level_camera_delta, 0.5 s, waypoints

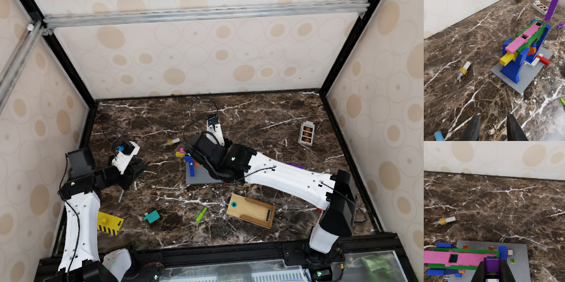R 7 681 440, -5 56 83, 99 -5 10, 12. L -233 726 376, 60 52 61, 72 -1 -69, 28. Camera 927, 0 84 54, 100 0 0

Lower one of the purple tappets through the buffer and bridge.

R496497510507505504488 L500500500500500500499
